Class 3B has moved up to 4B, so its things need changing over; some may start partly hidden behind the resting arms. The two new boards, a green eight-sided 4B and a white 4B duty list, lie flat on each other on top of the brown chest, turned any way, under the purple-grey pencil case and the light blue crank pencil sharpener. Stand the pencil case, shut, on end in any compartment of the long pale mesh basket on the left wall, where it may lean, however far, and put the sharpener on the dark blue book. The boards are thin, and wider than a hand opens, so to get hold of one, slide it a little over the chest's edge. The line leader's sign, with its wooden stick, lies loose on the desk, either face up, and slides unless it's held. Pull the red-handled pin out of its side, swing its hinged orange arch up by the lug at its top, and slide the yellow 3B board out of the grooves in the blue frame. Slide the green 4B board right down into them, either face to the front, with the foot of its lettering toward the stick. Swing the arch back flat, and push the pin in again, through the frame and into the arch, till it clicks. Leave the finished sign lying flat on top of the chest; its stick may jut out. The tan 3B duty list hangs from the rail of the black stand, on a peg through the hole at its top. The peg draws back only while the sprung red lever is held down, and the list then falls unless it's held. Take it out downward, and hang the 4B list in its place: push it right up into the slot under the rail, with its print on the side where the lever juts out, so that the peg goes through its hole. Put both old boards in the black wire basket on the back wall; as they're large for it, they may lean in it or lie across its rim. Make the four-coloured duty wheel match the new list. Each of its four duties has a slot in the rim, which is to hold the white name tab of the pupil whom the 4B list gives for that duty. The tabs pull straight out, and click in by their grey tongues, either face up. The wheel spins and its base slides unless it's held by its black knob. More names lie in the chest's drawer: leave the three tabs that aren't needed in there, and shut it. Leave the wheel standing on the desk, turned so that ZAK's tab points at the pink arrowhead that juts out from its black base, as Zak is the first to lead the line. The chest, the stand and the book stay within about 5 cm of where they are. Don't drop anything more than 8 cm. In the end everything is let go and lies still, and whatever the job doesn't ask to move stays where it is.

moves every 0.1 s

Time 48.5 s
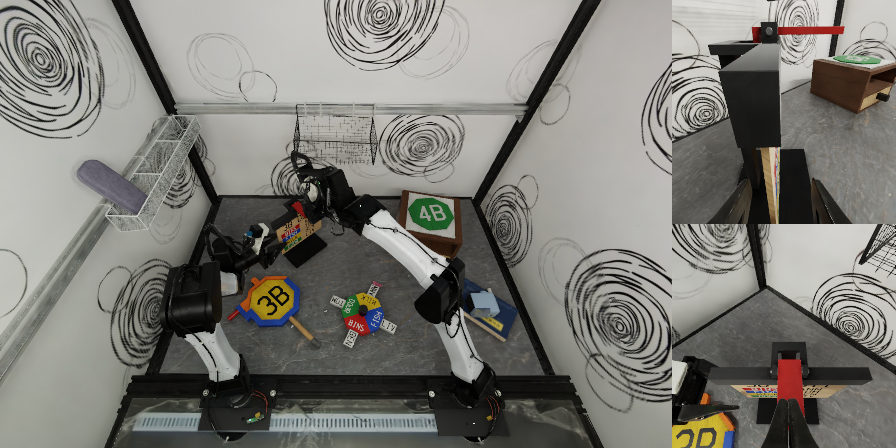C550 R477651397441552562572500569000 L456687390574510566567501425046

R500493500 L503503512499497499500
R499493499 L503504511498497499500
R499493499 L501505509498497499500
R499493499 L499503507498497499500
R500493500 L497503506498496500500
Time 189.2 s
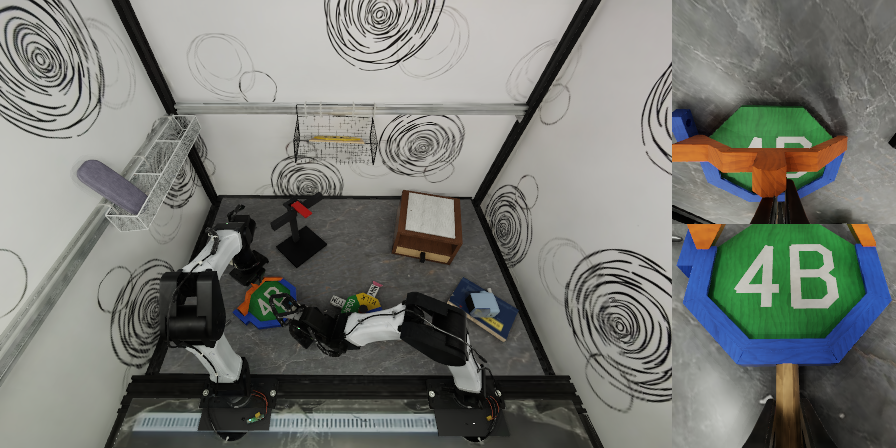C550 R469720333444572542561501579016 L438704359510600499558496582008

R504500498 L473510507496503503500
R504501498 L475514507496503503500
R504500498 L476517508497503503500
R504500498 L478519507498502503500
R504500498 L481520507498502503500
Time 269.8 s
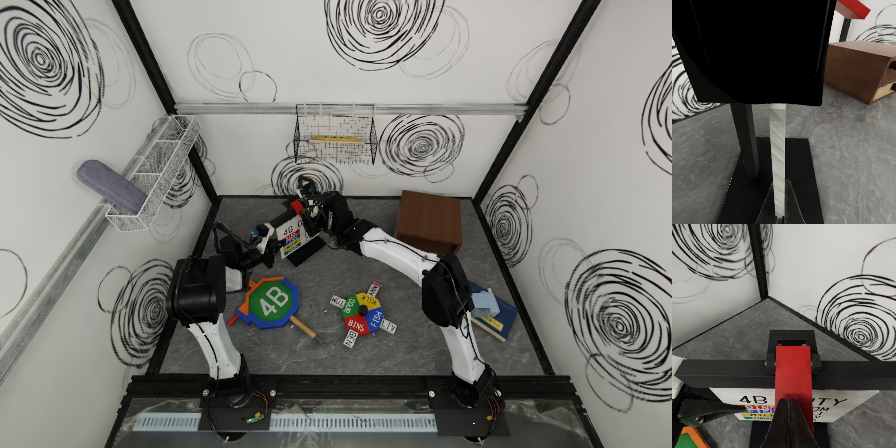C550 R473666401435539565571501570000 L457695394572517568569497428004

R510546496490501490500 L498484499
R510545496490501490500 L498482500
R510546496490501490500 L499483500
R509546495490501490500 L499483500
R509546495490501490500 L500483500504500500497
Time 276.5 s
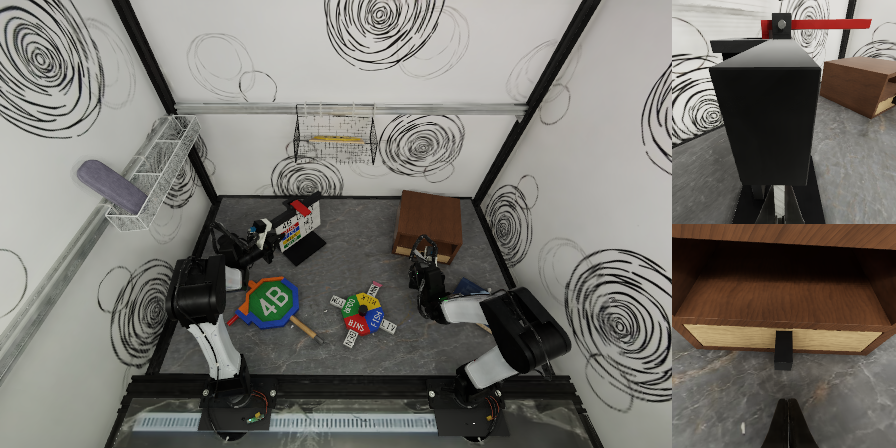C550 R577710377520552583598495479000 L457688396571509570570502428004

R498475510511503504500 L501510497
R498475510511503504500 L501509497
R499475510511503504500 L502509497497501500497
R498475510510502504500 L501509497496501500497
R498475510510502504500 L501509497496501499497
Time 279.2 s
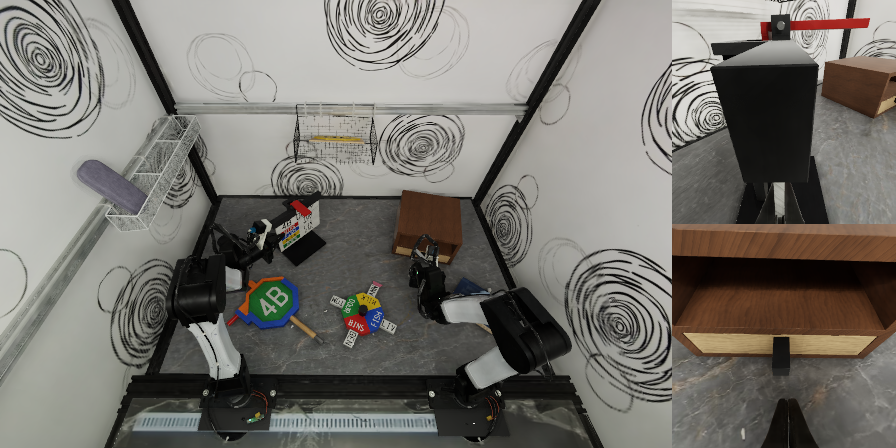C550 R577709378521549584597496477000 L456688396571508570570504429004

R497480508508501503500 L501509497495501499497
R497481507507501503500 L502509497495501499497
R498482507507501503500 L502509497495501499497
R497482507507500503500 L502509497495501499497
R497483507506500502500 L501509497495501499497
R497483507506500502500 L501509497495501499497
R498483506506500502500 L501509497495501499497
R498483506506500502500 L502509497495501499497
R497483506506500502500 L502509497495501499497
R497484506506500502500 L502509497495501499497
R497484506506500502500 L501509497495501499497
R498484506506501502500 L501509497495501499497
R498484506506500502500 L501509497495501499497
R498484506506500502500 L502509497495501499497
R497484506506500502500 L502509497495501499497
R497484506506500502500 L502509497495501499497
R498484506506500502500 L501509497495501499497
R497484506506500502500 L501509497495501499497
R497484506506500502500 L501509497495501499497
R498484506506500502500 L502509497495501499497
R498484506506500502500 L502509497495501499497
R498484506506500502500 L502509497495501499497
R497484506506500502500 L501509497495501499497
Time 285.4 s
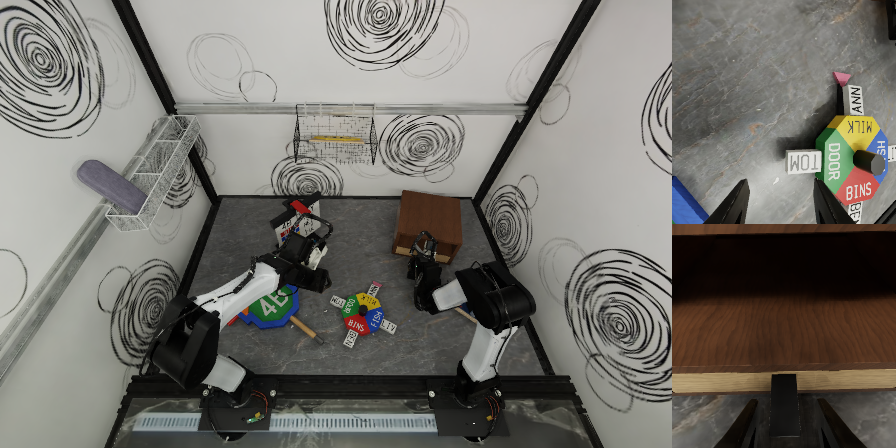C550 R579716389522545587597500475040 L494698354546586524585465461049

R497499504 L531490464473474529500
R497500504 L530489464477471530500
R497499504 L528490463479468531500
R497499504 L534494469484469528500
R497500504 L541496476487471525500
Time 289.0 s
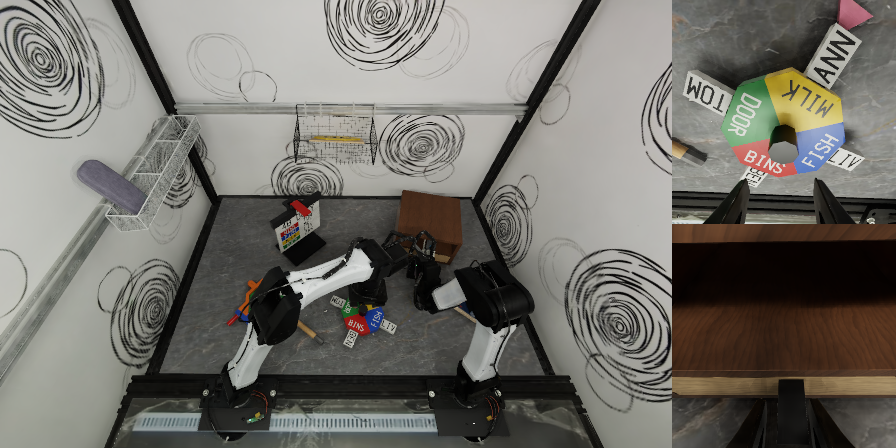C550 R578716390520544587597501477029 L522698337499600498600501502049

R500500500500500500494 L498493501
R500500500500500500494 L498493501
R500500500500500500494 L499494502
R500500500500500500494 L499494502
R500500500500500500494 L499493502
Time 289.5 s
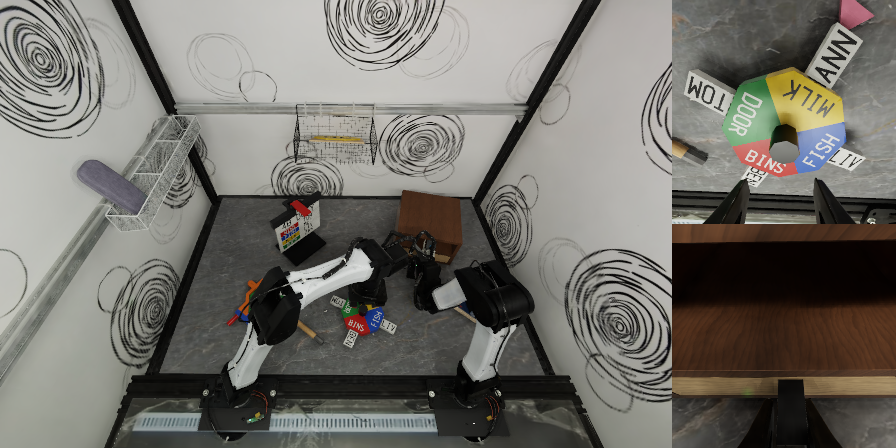C550 R579716390520544587597500477019 L521698337499600498600501502049

R500500500500500500494 L499494502
R499500500500500500494 L499493502
R499500500500500500494 L499493502
R499500500500500501495 L499493501
R499500500500500500495 L499493501
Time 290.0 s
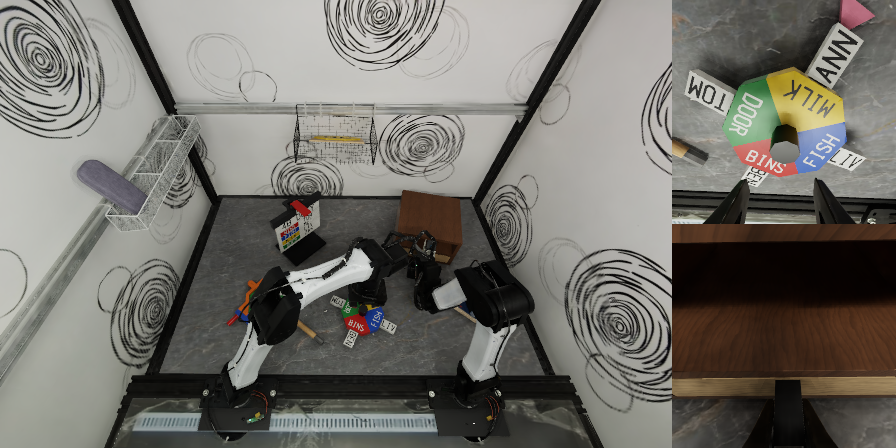C550 R579716390521544587597500477016 L521698337499600498600501502049

R499500500500500500507 L499493502
L499494502
L499494501
L499493501
R499506483491501501500 L499493501
R497514466482501501500 L499494501
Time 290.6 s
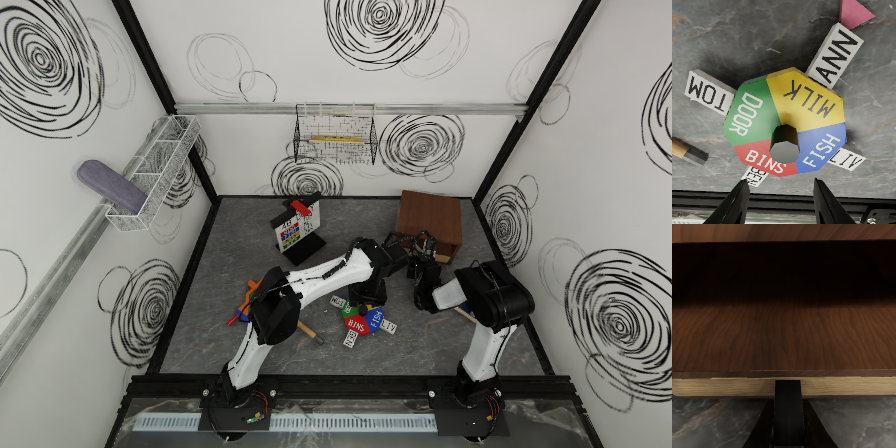C550 R579716389521546586597500477016 L521698337499600498600501503049

R495514453477501502500 L499494501
R494515444476501502500 L499494501
R494514441476501502500 L499494501
R494513442477501502500 L499493501
R494513442477501503500 L499494501
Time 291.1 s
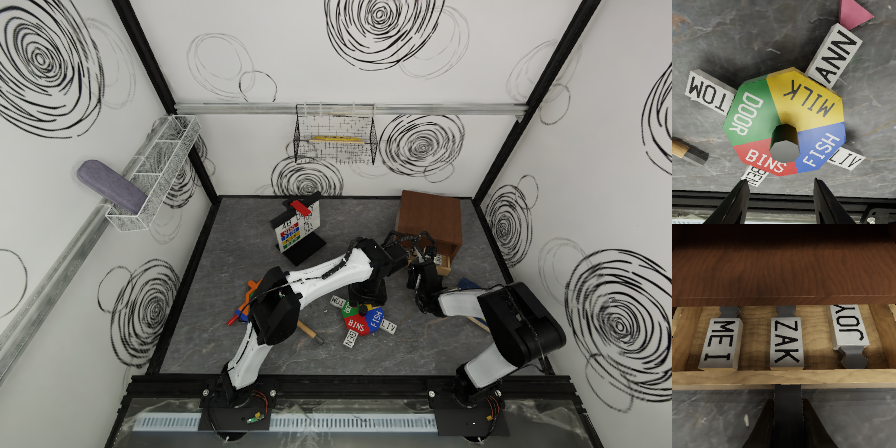C550 R575716375519564575597500476016 L521697337499600498600501503049

R494512442477501503500 L499495502
R494511442477501503500 L500496501
R494511442477501503500 L500497501
R492508447479500504500 L500497501
R489504451481500505500 L500497502
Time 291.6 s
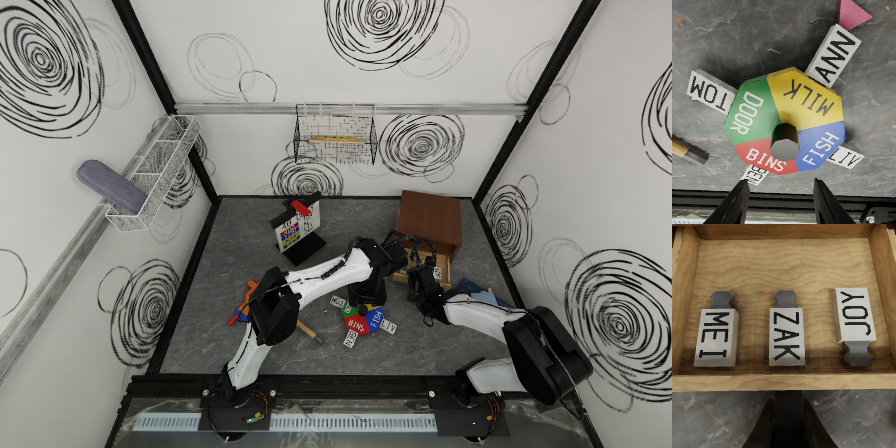C550 R572716359515577561597500476016 L521697337500600498600500503049

R493504463485500504500 L500497501
R496504474489500503500 L500497501
R498503483493500502500 L500497501
R499503486494500501500 L500497502
R499503486494500501500 L500497501
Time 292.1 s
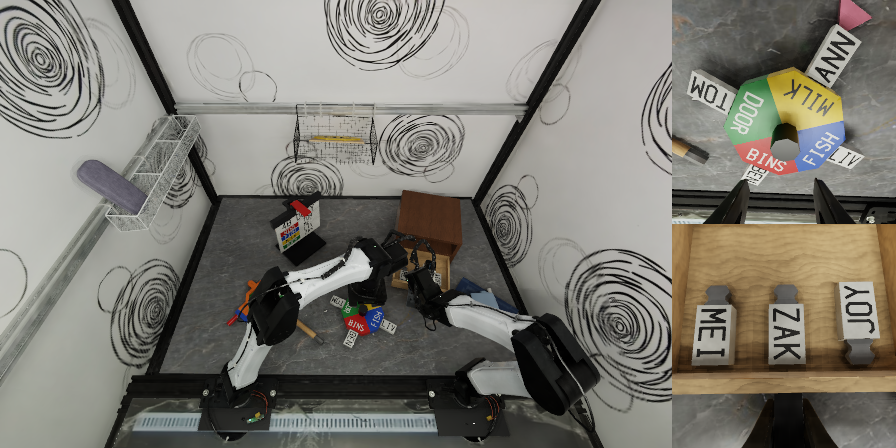C550 R570716355514581556597500476016 L521697337500600499600500503049

R499503487495500501500 L500497501
R499503487495500501500 L500497501
R499503487495500501500 L500497501
R499503487495500501500 L500498501
R499503488495500501500 L500498501
R499503488495500501500 L500498501
R499503488495500501500 L500498501
R499503488495500501500 L500498501
R499503488495500501500 L500498501
R499503489495500501500 L500498501
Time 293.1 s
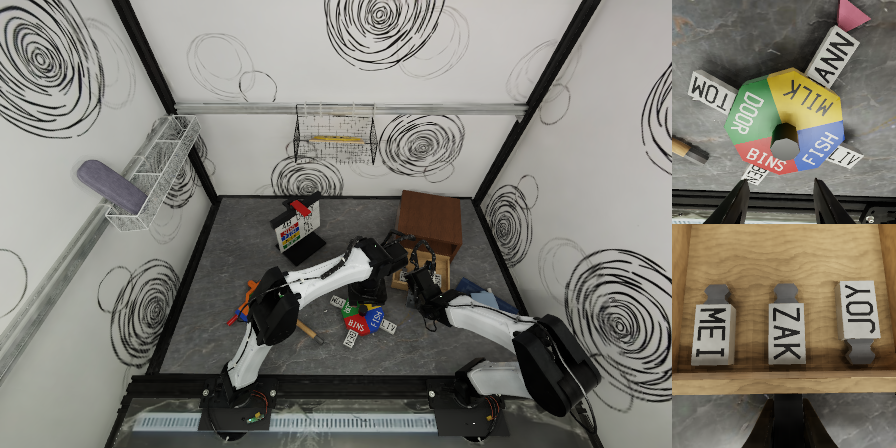C550 R570716353514582555597500476016 L521696337500600499600500503049

R500503491496500501500
R500503494
R501503495
R501503495
R501503495498500500525
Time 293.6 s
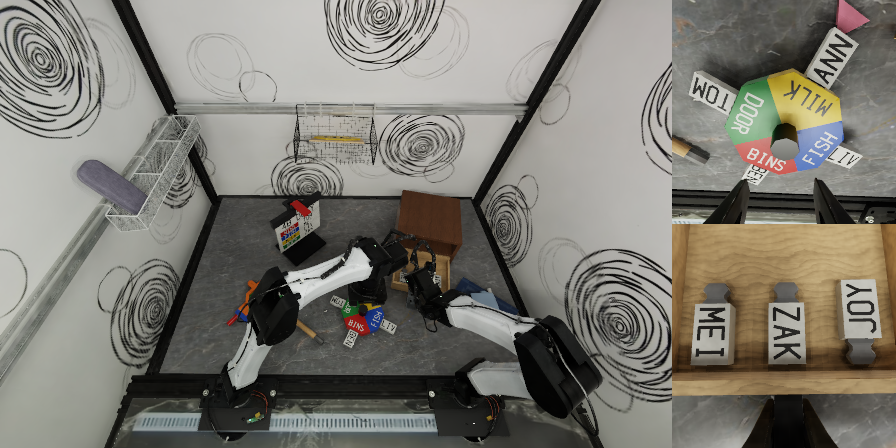C550 R570716352513584553597500476021 L521696337500600499600500503049

R501503495498500500525
R502501498499501499515
R504499501
R504498502
R504498503
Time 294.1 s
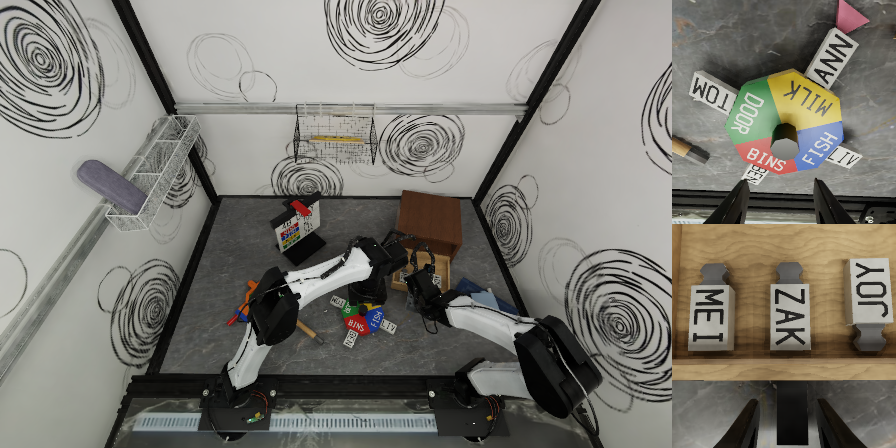C550 R569717350511586550597501477040 L521696337500600499600500503049

R504487493501501497500
R505476483499501496500
R506462495498500497500
R510455511497501498500
R515458530495502498500
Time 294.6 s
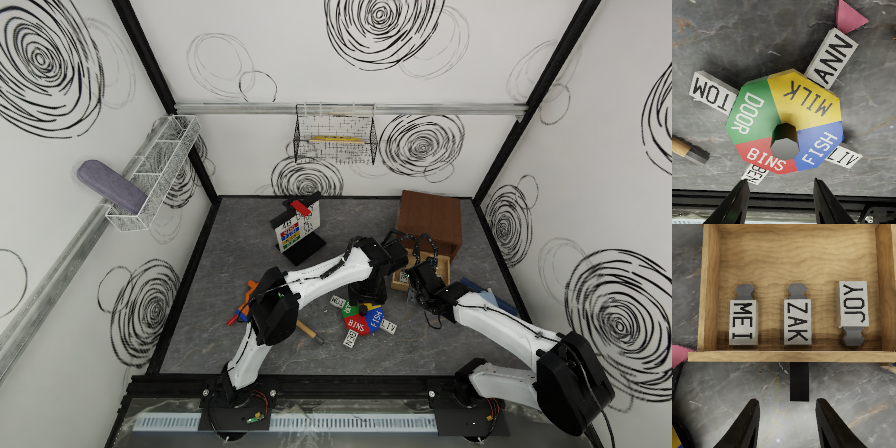C550 R567704351508586551597504476040 L521696337500600499600500503049

R518464539493501498500
R515483526493499496500
R510497509494497495500
R508506496495496495500
R507506496497497495500
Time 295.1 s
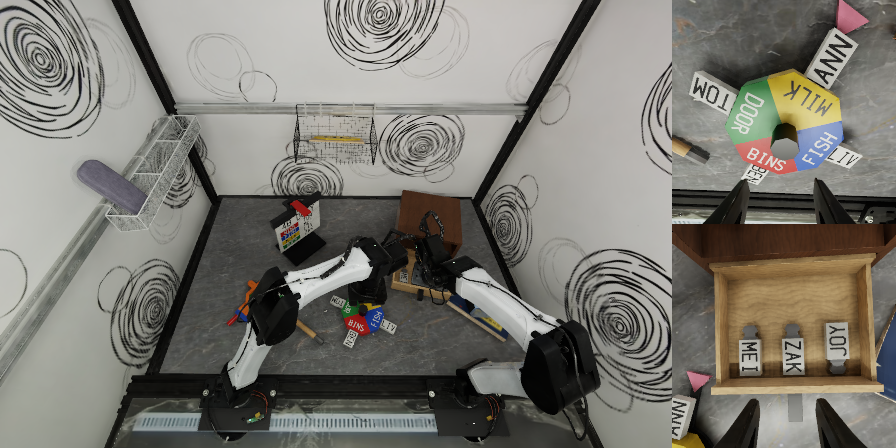C550 R570696360508589546597504474040 L521696337500600499600500503049

R506504500499498496500
R506503501500499496500
R507503502500499496500
R507503502500499496500
R507503502500499496500
R507503502500499496500
R507503502500499496500
R506503502500499496500
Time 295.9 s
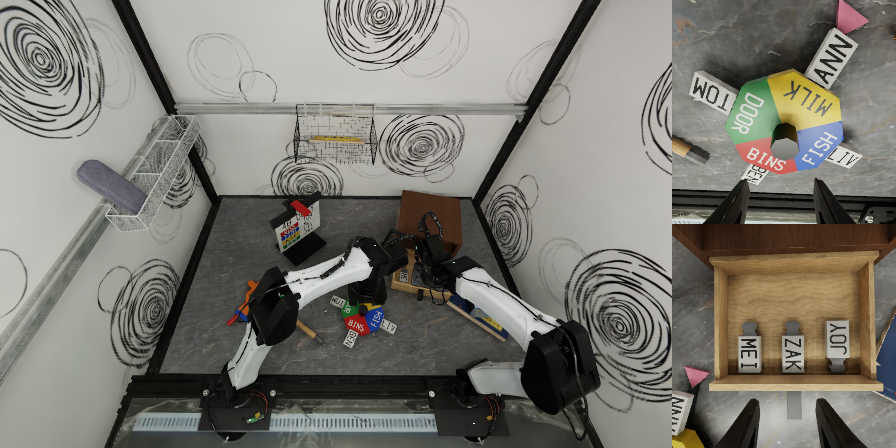C550 R570697359508589545597503476040 L521696337500600499600500503049

R505503502500500497500
R505503502500500497500
R505503502500500497500
R505503502500500497500
R505503502500500497500
R505503502500500497500
R505502502
R505501502
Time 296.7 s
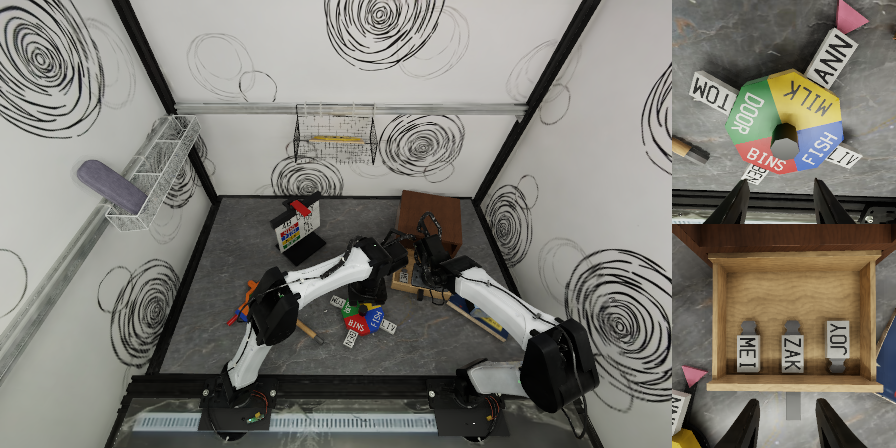C550 R570697359508589544597502477040 L521696337500600499600500503049

R505500502
R504500502
R504500502
R503500502
R503500501
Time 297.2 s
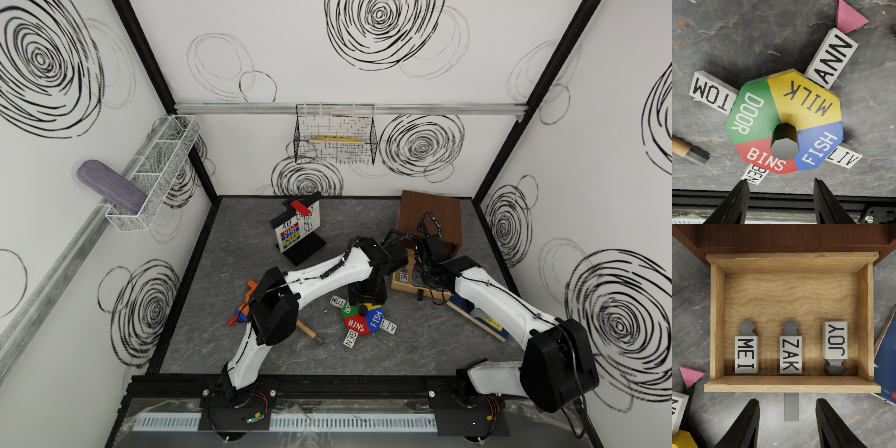C550 R570697359509589544597501477040 L521696337500600499600500503049

R503500501
R502500501
R502500501
R502500501
R493501496498481504500 L501509502500488500511
R483502490495462508500 L502518504500475500511
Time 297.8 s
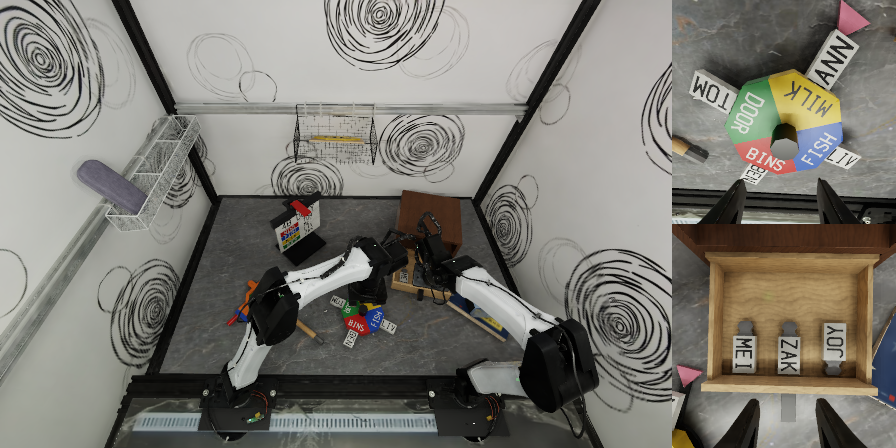C550 R571698359506590543599501483040 L522696337500600500600500508057

R479501485495452512500 L503524504500474500506
R475498483498448514500 L501529504500478500500
R474497480503447516500 L501527503500485500500
R474498478505447516500 L502525502500491501500
R475498476509448517500 L502522502500495500500
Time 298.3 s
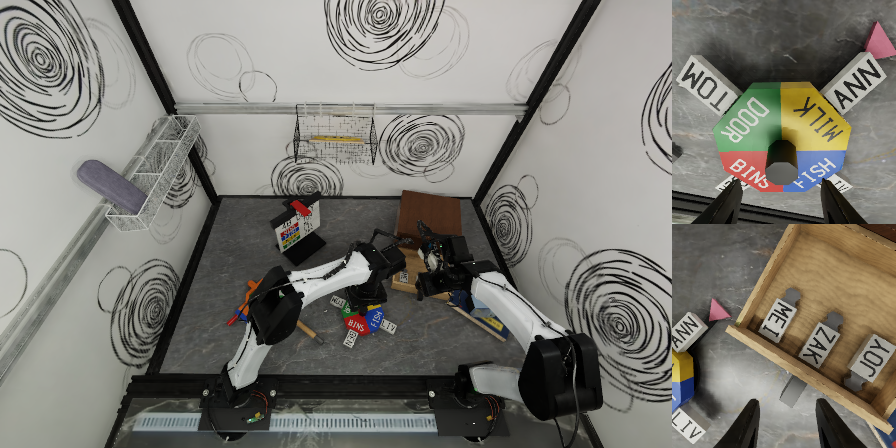C550 R568699354473590534592514535040 L522702338501600500596499529059

R474496476513448518500 L501523502
R475497473516450519500 L499522500
R474496472520450520500 L500517500
R475495471523452520500 L500513500
R475495471525453521500 L498513499
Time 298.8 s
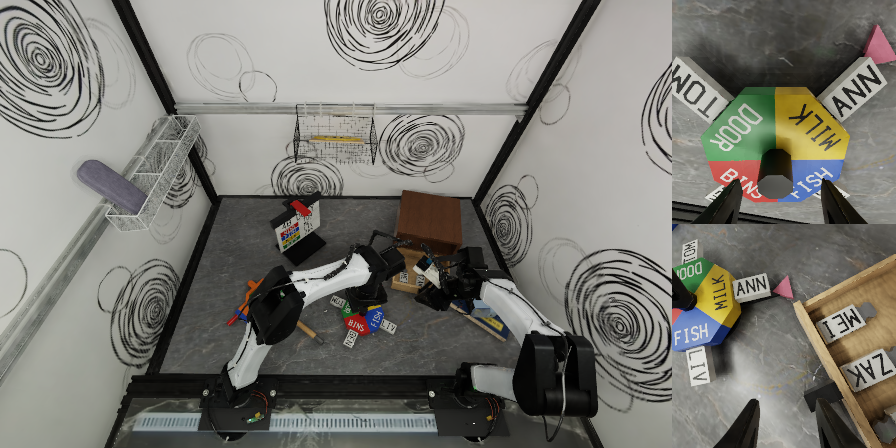C550 R565702347442577525557517580040 L523704339503600501595497530059

R475497469524456521500 L498513499498500503500
R476501467523459521500 L497513498498500503500
R476505466518466521500 L497513498498500503500
R477507467513473521500 L497513498498500503500
R479508476508482517500 L497513498498500503500
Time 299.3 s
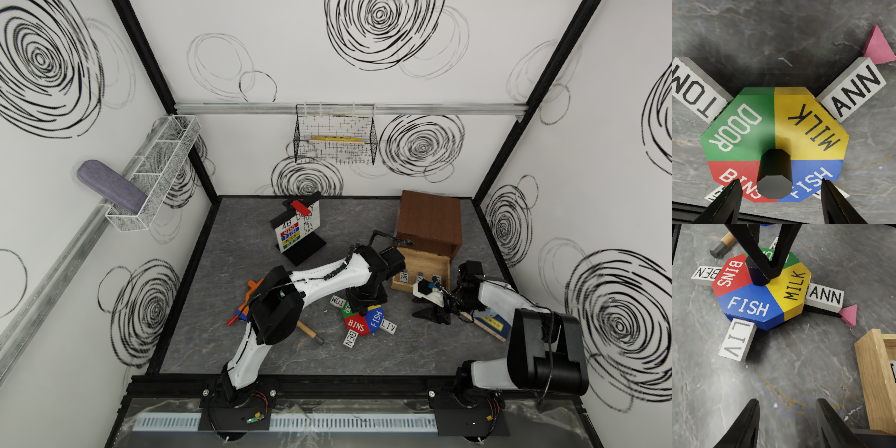C550 R560707338422562511517504599040 L523704339503600501595497530059

R481509485505489514500 L497513498498500503500
R486502492504495511500 L497513498498500503500
R489497496503497509500 L498512499499500503500
R490493496501498508500 L499510499
R490492495500499508500 L500505500
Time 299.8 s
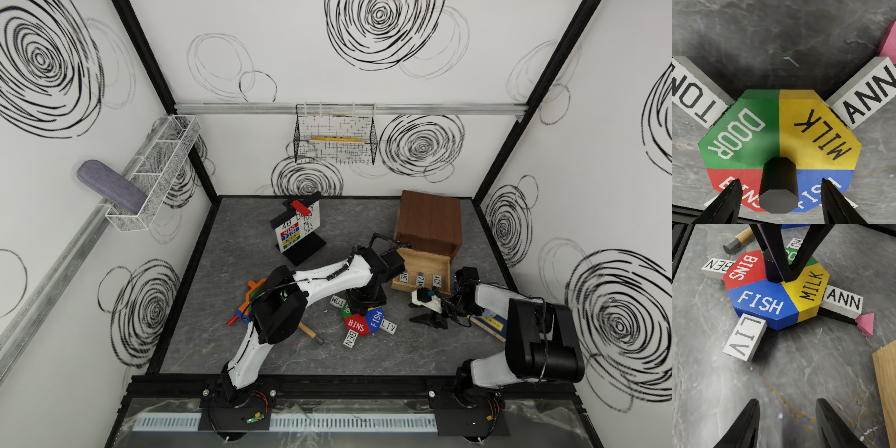C550 R558710337420559510511499599040 L522707338501600500595500530059

R491492494498499508500
R491492493498499508500
R491492492497499508500
R491493492497499508500
R491493492497499507500
R491493492497499507500
R491493492497499507500
R491493492497499507500
R491493492497499507500
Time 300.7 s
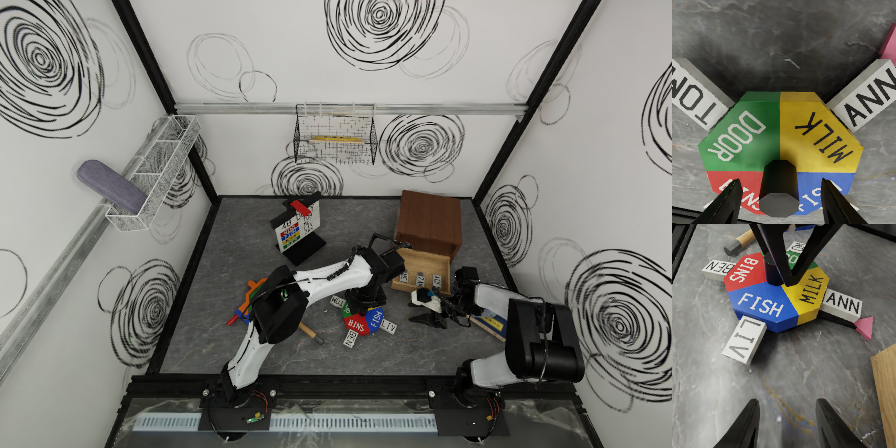C550 R557710337419557510510498599040 L522708339500600500595500530059

R493494493497500507500
R495495494497500505500
R497496496497501503500
R498497497498501502500
R498497497
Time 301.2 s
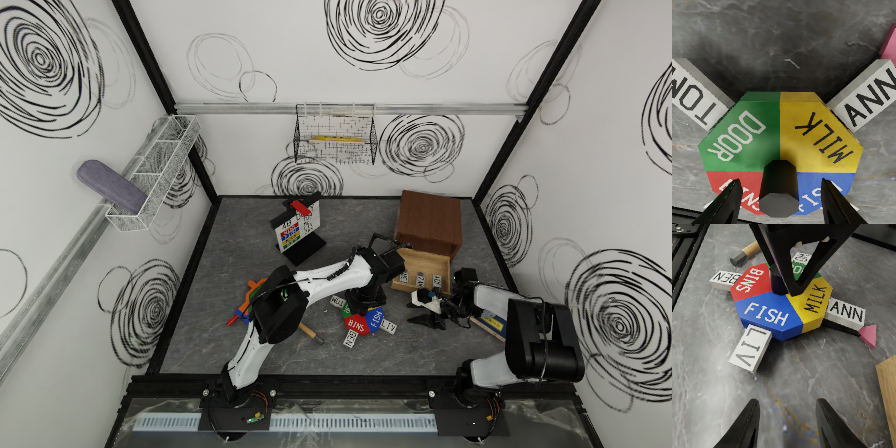C550 R556709336416554509510499600040 L522708339500600500595500530059

R499498497
R499497498
R499497499
R499497499
R499497499
R499497499
R499497499
R499497499 L500500500500500500494
R499498499 L500500500500500500494
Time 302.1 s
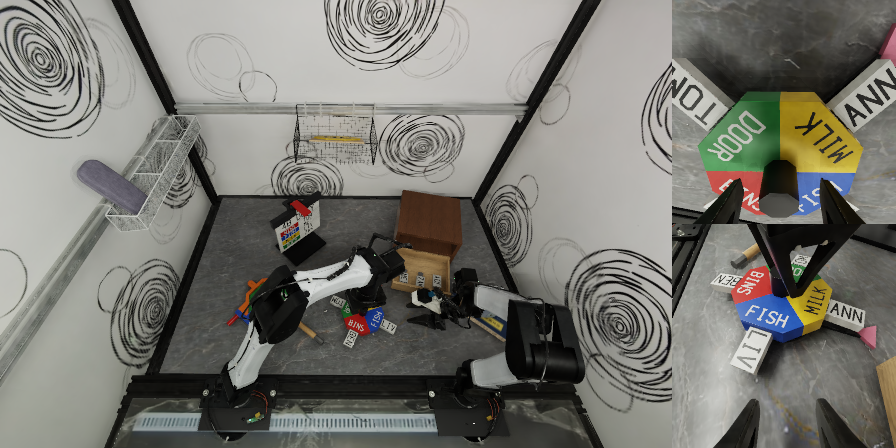C550 R556709335416553509510499599040 L522708339500600500595500530056

L500500500500500500488
L500500500500500500488
L500500500499500500488
L500500500500500500488
L500500500500500500488
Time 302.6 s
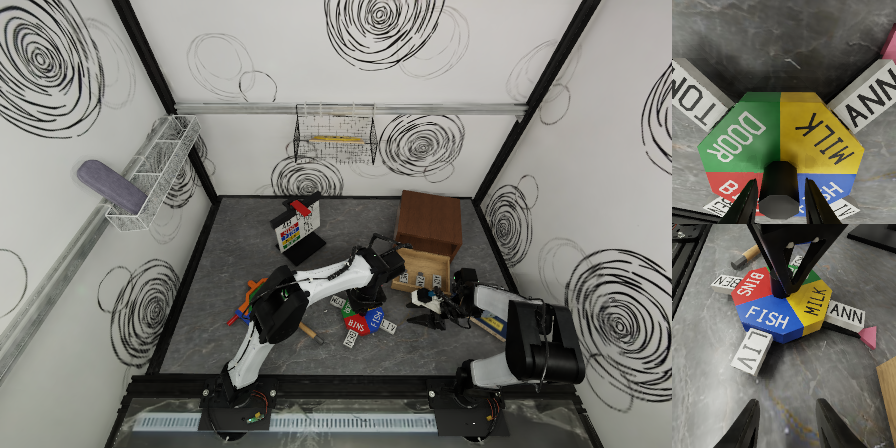C550 R556709335416553509511500599040 L522708339500600500595500530034

L500499499500500499488
L500499500500500499488
L500499500500500500488
L501499499500500499488
L501499499500500499494
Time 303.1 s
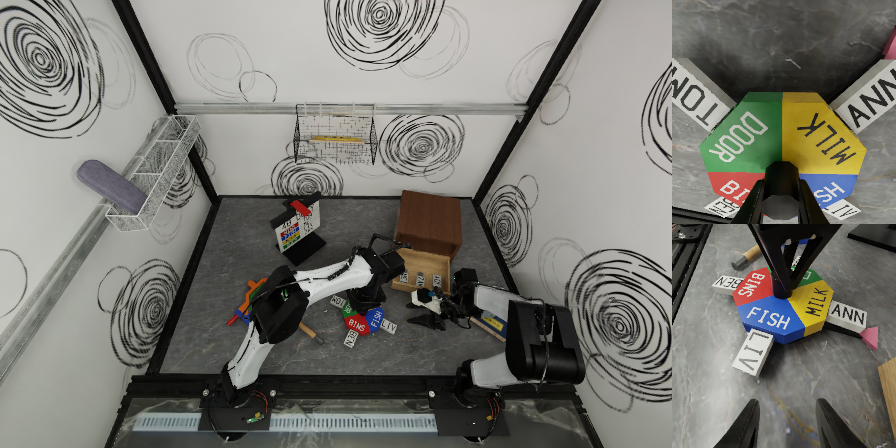C550 R556708335416553509511500599040 L522708338500600500595500530026

L501499500500500499494
L500499500500500499494
L501499500500500499504
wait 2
L501500500500510499500
L502502500500520499500
L502502500500533500500
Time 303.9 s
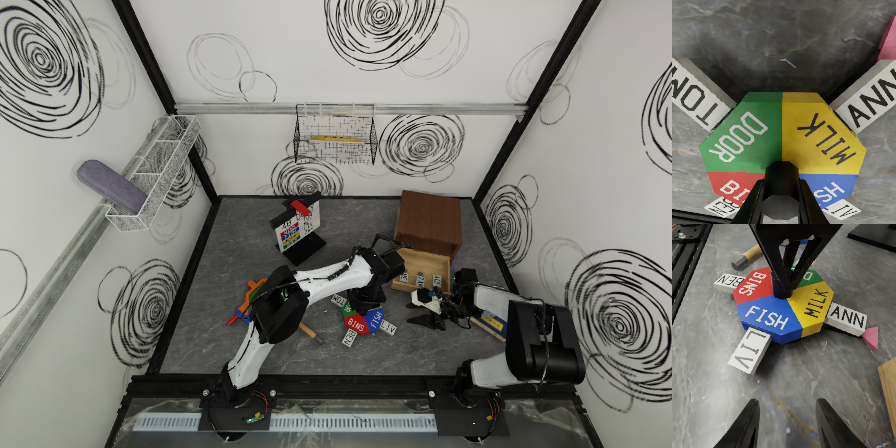C550 R556708335416553509511500599040 L522708339500600500598500522026

L501502500500542500500
L501502500500546500500
L501502500500546500500
L500502500500546500500
L500502499500546500500
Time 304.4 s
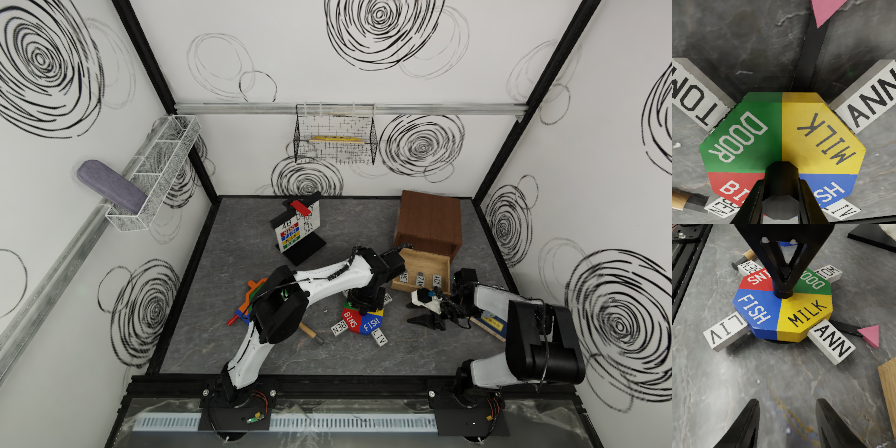C550 R556708335416553509511500599040 L522708339500600500596500472026

L500502499500547501500
L500502499500547501500
L499502499500542501500
L499502499500538501500
L499502499499527501500
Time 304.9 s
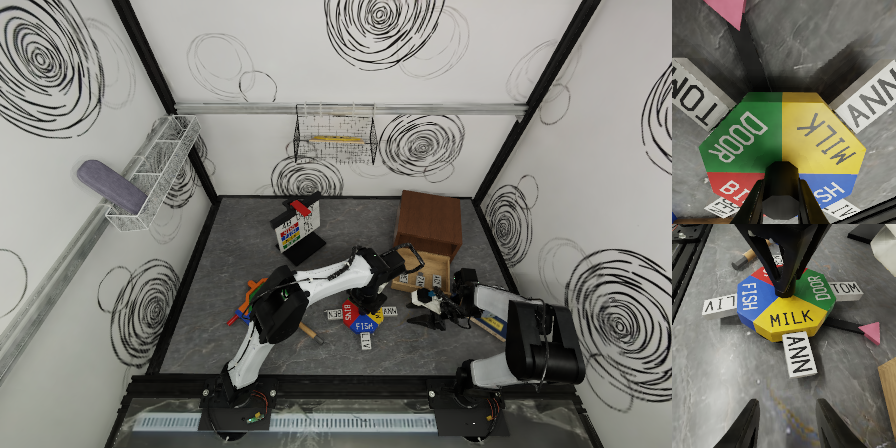C550 R556708335416553509511500599040 L522708339501600501572500431026

L499502499499517501500
L499502498499510501500
L499502499499506500500
L499502499499504500500
L499502498499503500500
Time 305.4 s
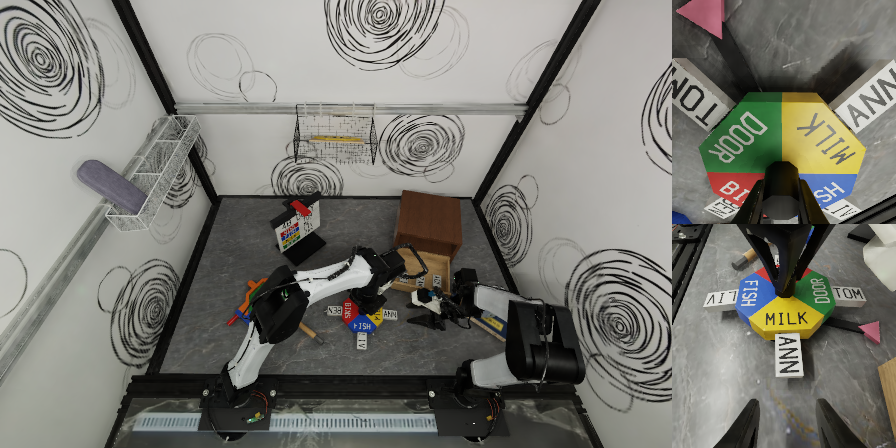C550 R556708335416553509511500599040 L522708339501600501565500424026

L499502498
L499502498
L499502499
L499502498
L499502498
L499502499
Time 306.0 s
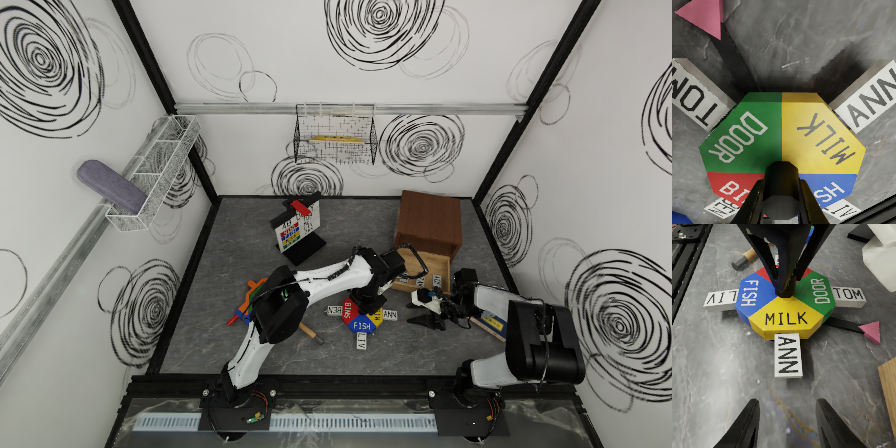C550 R556708335416553509511500599040 L522708339501600501565500424026

L499502499
R494505505501500500520 L499502498
R487509510502500501520 L499502498
R482513510502500501511 L499502498
R482514511 L499502498
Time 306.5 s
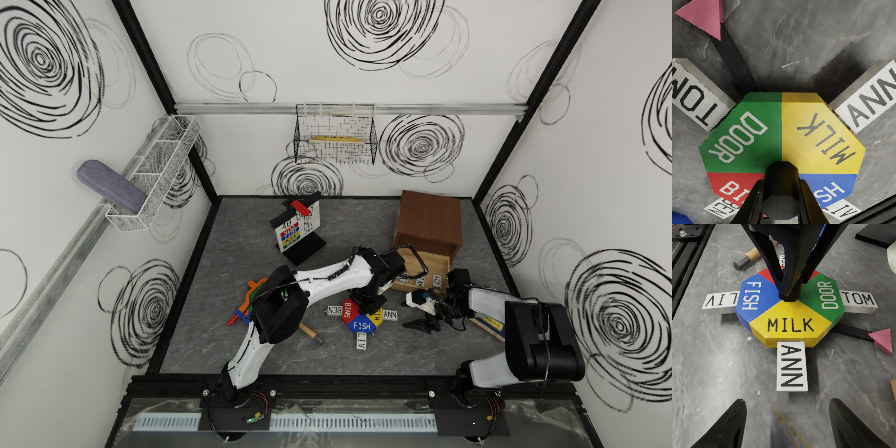C550 R551711335415553507508500600060 L522708339501600501565500424026

R488511511 L499502499
R490509511 L499502499
R491507511502502500500 L499502499
R491508509 L499502499
R493507508 L499502499
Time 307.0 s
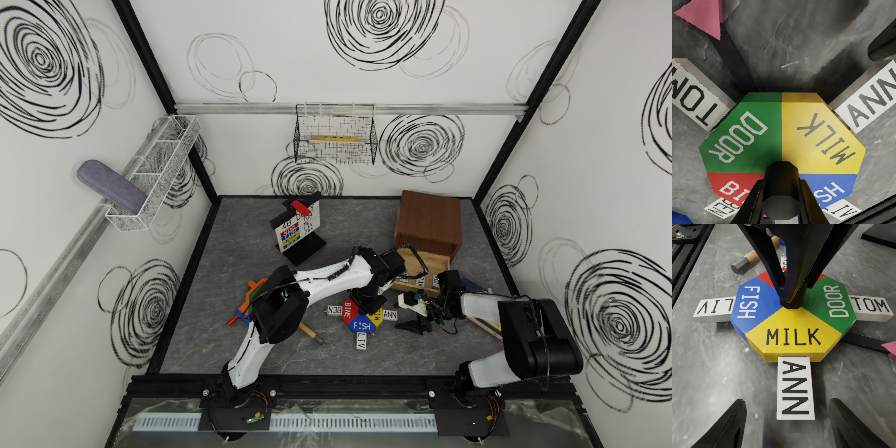C550 R546713335415552506508501600060 L522708339501600501564500423026

R494507507500501499500 L499502498
R494507506 L499502498
R494508505 L499502498
R495507505 L499502499
R498507506501502497500 L499502498
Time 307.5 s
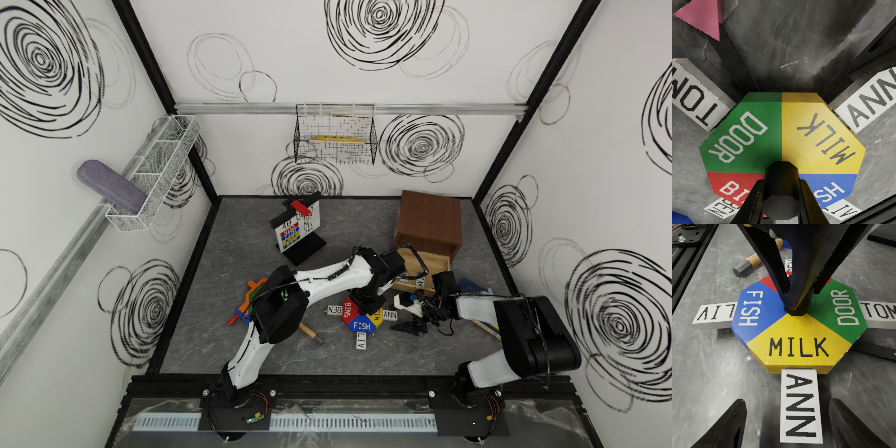C550 R543714334414551504507503600060 L522708339501600501564500423026

R500506508502502497500 L499502498
R502506509502502497500 L499502499
R502506508502502497500 L499502499
R502506508502502497500 L499502499
R502506507502502497500 L499502498
